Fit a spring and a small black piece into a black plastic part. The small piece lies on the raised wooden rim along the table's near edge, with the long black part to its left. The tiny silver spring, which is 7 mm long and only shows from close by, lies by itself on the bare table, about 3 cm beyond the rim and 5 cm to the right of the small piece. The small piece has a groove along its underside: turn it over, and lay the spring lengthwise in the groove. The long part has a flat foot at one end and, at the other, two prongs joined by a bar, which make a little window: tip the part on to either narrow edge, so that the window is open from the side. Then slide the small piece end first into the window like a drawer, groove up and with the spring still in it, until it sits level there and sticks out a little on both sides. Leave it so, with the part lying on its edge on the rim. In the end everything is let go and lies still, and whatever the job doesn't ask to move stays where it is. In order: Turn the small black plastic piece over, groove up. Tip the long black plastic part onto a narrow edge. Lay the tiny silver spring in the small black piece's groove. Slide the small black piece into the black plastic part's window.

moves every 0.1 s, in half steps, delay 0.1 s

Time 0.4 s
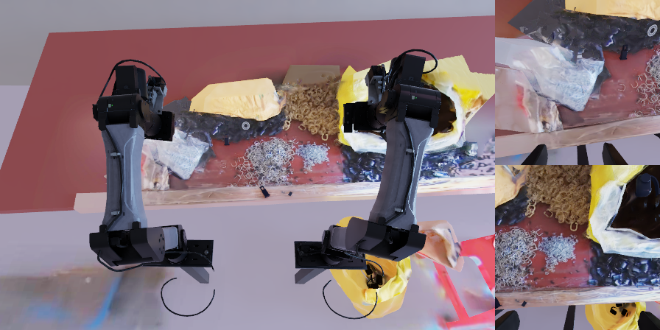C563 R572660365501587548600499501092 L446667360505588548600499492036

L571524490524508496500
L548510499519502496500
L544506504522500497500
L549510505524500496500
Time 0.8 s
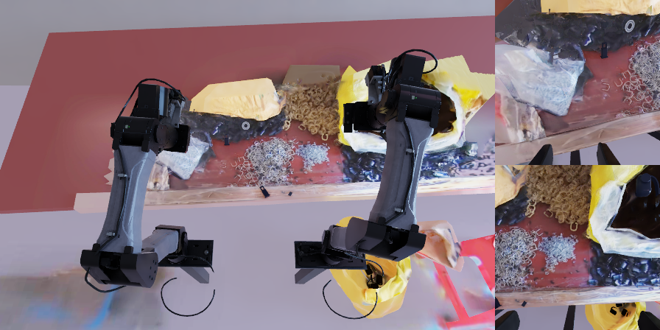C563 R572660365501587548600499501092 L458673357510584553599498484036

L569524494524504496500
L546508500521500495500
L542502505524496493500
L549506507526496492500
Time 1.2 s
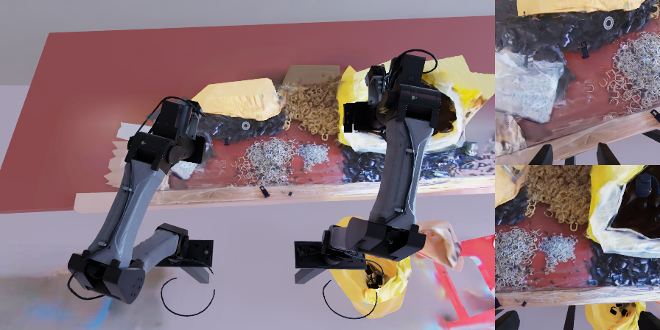C563 R572660365501587548600499501092 L467679354515581557597498478036

L568520497526502492500
L573520496526502492500
L569516501529500489500
L568514504528498488500
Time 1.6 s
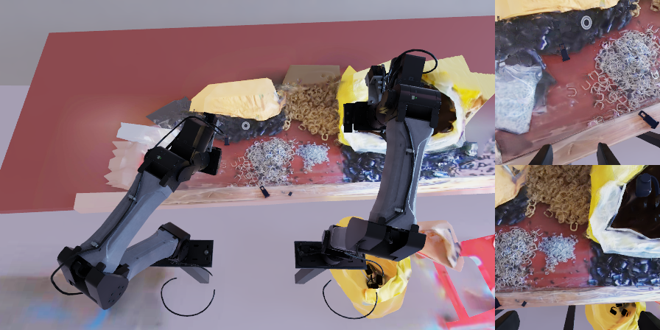C563 R572660365501587548600499501092 L480687349521577560595499468036

L569512505530498487500
L572510506531498486500
L574510505530498484500
L550498512524494486500
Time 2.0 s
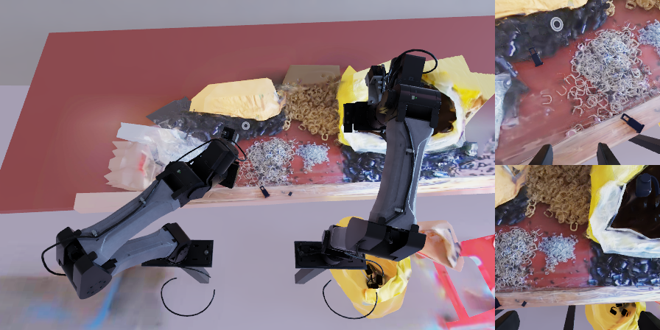C563 R572660365501587548600499501092 L492693346527571564592500461036

L551498514524494486500
L560504509524496486500
L575520499524502486500
L581522497524502486500
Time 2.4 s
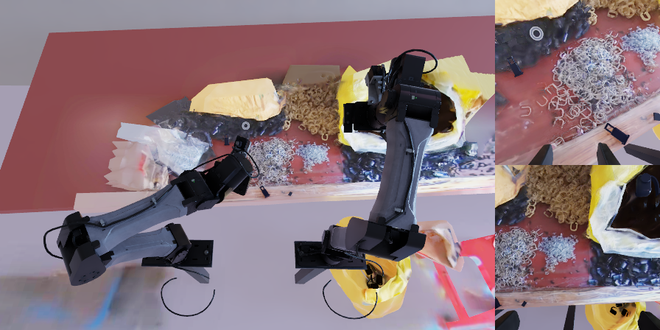C563 R572660365501587548600499501092 L500698344531567567591500458036

L580516500525500483500
L584510502526502482500
L583514504527502479500
L583516504527502479500
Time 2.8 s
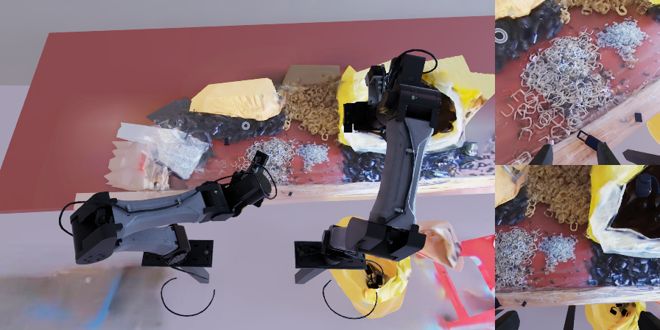C563 R572660365501587548600499501092 L512706342536561570588503452036

L579516501524502478500
L578516504524502478500
L571514507522502480500
L559508508521500481500
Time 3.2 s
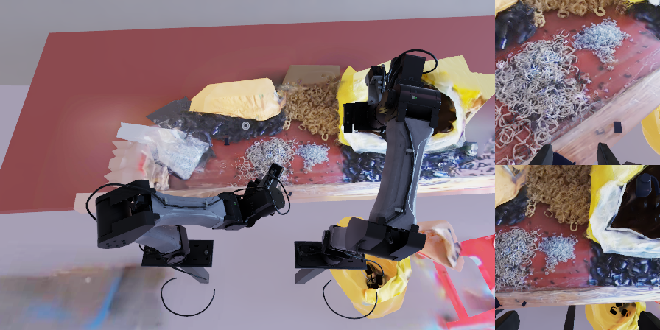C563 R572660365501588548600499501092 L522715340541555572586503448036

L552502508519502482500
L545496508517502483500
L536500507515502487500
L531498506515502490500
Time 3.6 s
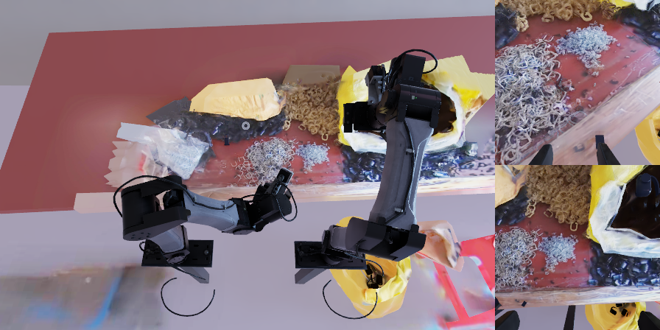C563 R572660365501588548600499501092 L529719340546550574585501447036

L522494504513500494500
L517494503513500494500
L517494503511500495500
L517498503511500495500
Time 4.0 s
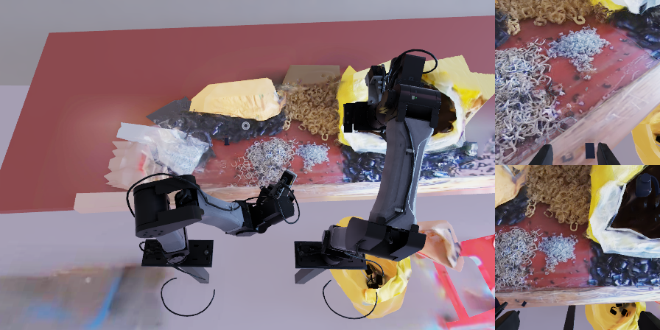C563 R572660365501588548600499501092 L532720340548547574584500446036

L514502503510500498500
L516502501510500498500
L511496502509500496500
L509492503509498496500
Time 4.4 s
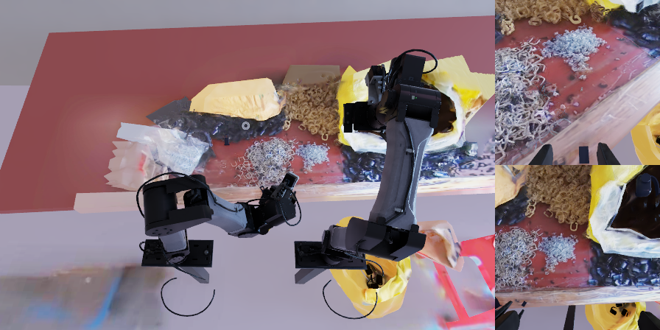C563 R572660365501588548600499501092 L533722340549546574583501445036

L507486503508498497500
L504490502509498499500
L502490503507498500500
L502490503507498500500
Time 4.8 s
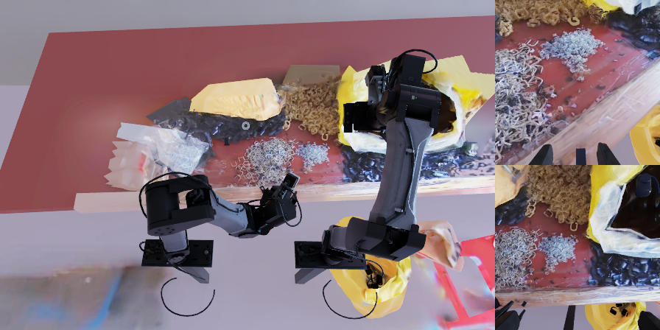C563 R572660365501588548600499501092 L534722340549545575584501445036

L502492503
L502494503
L503496501
hold
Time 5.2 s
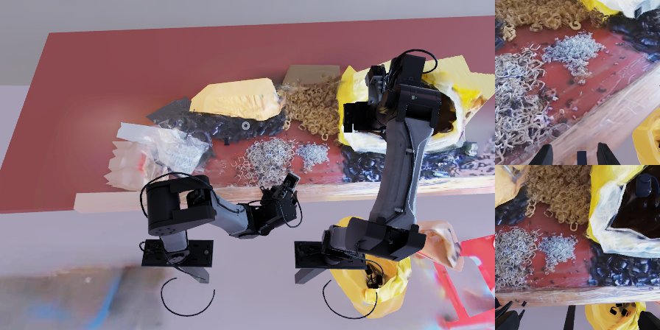C563 R572660365501588548600499501092 L534721341548543576584503446036

hold
hold
hold
L506508498501498497486
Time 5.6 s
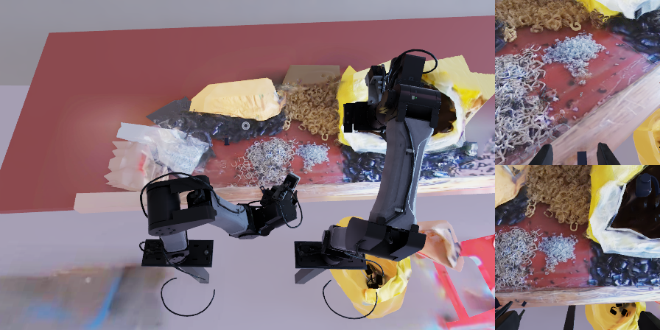C563 R572660365501588548600499501092 L534721341548543577584503446033

L509518496499496496486
L509518496499496496492
L508512497500496493500
L509504499499494488500
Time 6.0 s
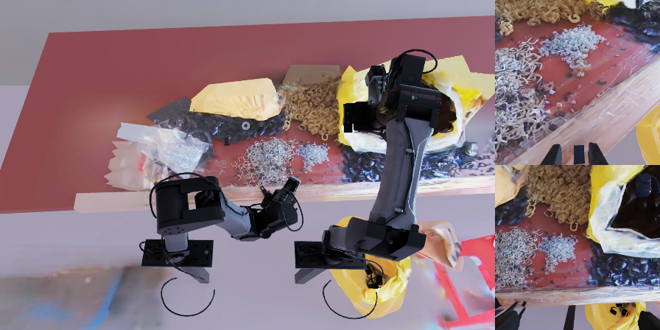C563 R572660365501588548600499501092 L534725340547543577584505446023

L507506500499494488500
L504510499499496491500
L503510501497496492500
L500508500497496492500
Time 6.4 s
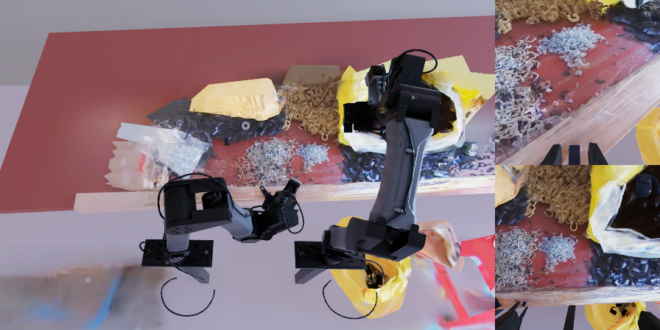C563 R572660365501588548600499501092 L535727339547542578584504446023

L500508500497496492500
L497506499497496492500
L497506499497496495500
L497504499497498495500
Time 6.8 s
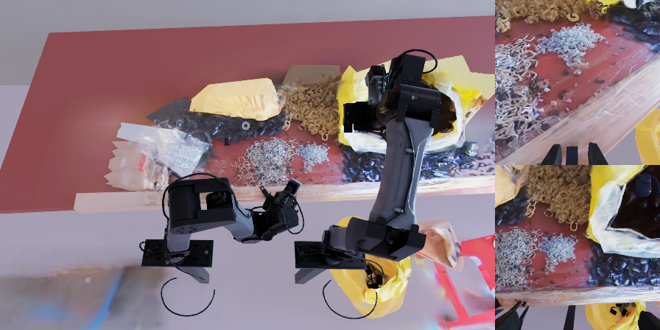C563 R572660365501588548600499501092 L536728340547541578585503447023

L494504499497498495500
L494504499
L494506499
L492508498
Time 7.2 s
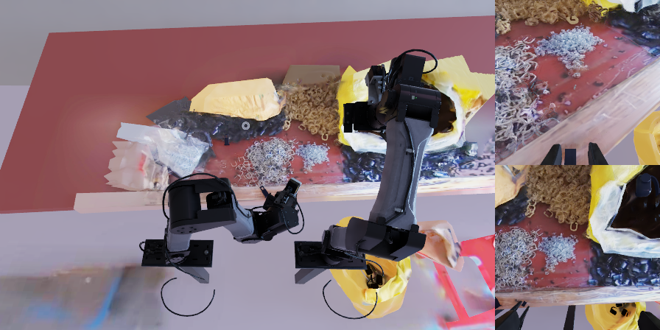C563 R572660365501588548600499501092 L536727340548540578585502447023

L492508498
L494508499
L497504499
hold
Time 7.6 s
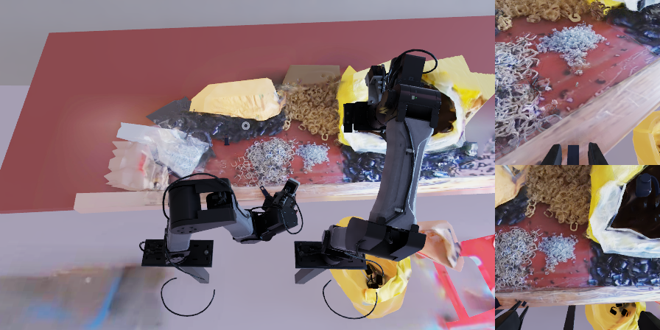C563 R572660365501588548600499501092 L535728340547541578585501448023

hold
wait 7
L500500500498500501495
L500502500498500501495
L500500500498500501494
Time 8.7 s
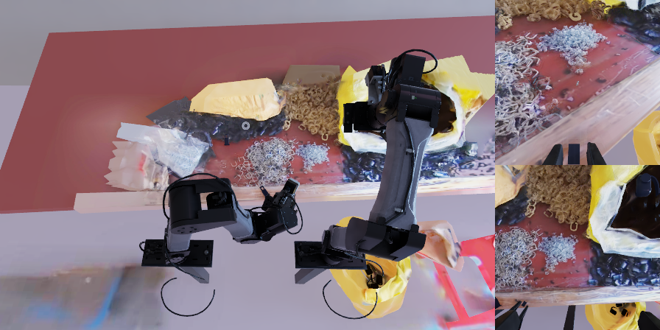C563 R572660365501588548600499501092 L535728339547541578585501448017

L500500500498500501494
L500500500498500501494
L500500500501500502495
L500500500501500502495
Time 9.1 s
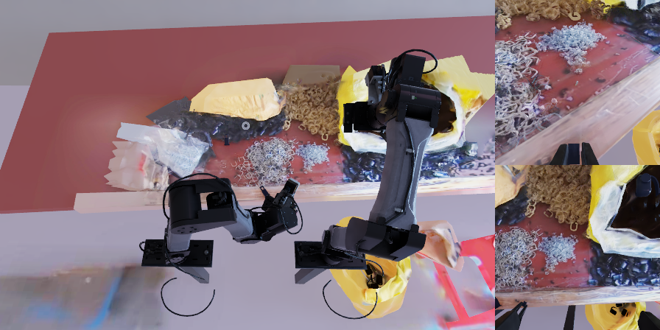C563 R572660365501588548600499501092 L535728339548541578585501448010

L500500500501500502495
L498500501501500502495
L500500500501500502495
L500500500501500502495
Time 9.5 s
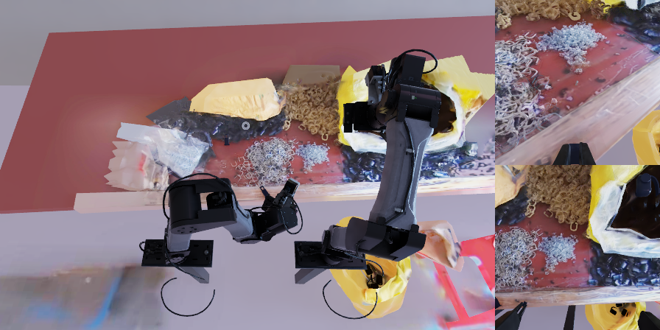C563 R572660365501588548600499501092 L535728339548541578585501448008

L500488500501500502507
L500478500
L500464500
L503450501
L507454503
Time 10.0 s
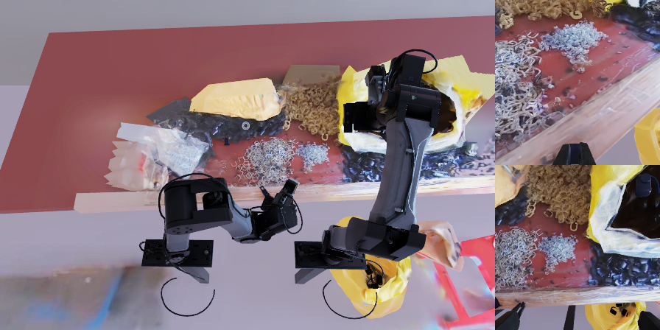C563 R572660365501588548600499501092 L534726339547543578585502448009

L508468502
L507482503
L507486503
L508484502
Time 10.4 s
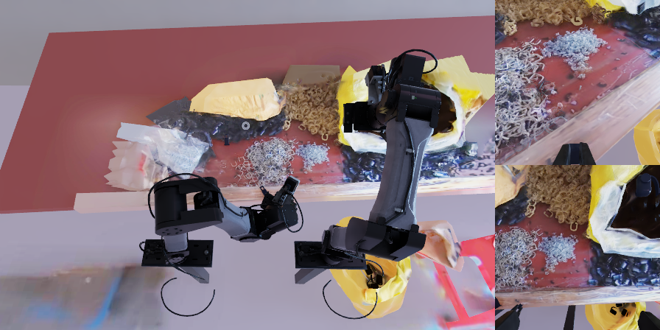C563 R572660365501588548600499501092 L534724339546543578585503448009

L511482502
L511482502
L508484502
L506488501
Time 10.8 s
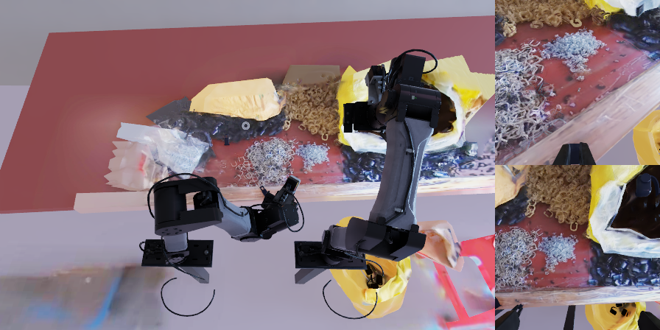C563 R572660365501588548600499501092 L535722339547542578585501448009

L503494501
hold
hold
hold
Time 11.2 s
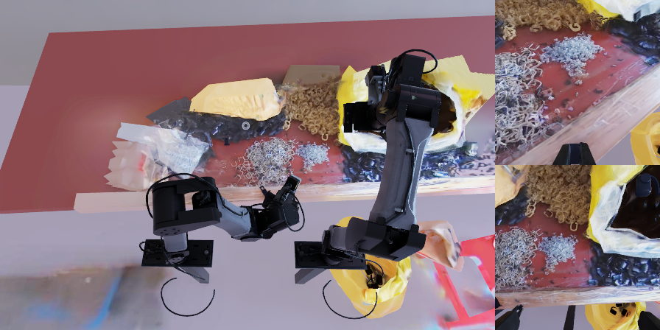C563 R572660365501588548600499501092 L535722339547541578585501448009

L488502504505490511500
L475504505510480522500
L464504508516472533500
L454510507517466539500
L442518511520462542500
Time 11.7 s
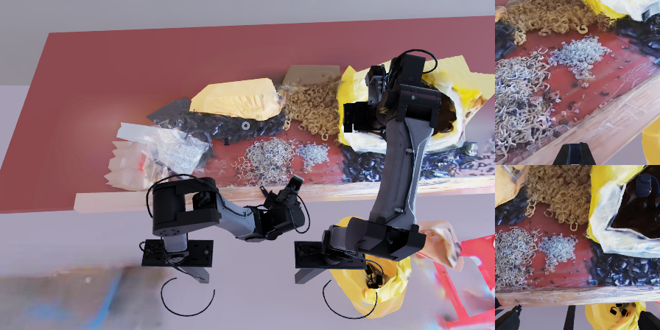C563 R572660365501588548600499501092 L535719340537541583588512455009

L433528512520458547500
L438534509525486578500
L447532505530514606500
L458524502531536629500
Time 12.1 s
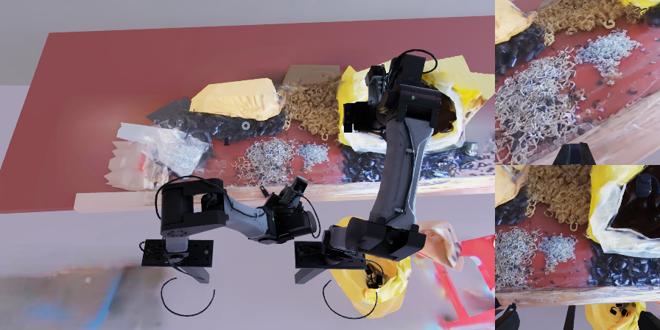C563 R572660365501588548600499501092 L530720341520540590586538465009

L471522501530550642500
L477522499529556650500
L482520498528560653500
L484520499529560655500
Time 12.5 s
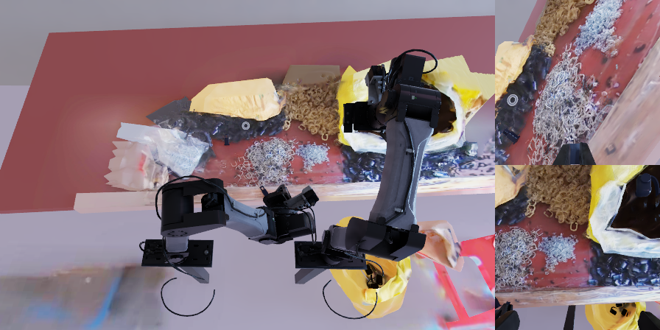C563 R572660365501588548600499501092 L528721341518540590527586457009

L487518499529562655500
L487518499529562655500
L489518498529562655500
L489518498529562655500
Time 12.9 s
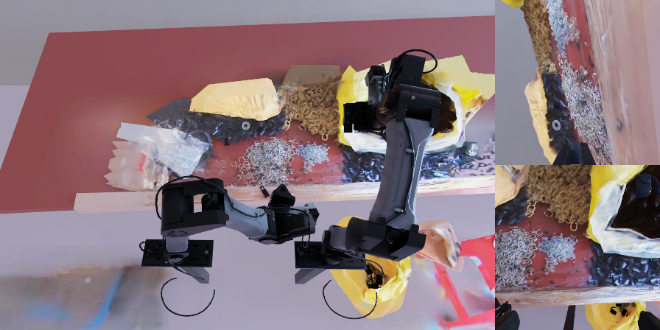C563 R572660365501588548600499501092 L528720342519541589464588468009

L489520498529562655500
L489520498529562655500
L489522498529564658500
L488530496520546617500
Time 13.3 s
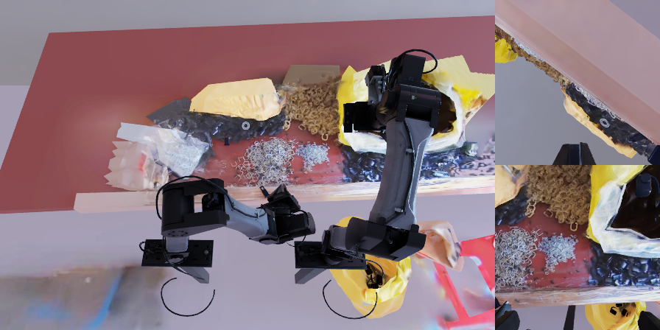C563 R572660365501588548600499501092 L527720342519542589411545497009

L488536496515526577500
L489542495509512545500
L489536495508506529500
L491530497505502518500
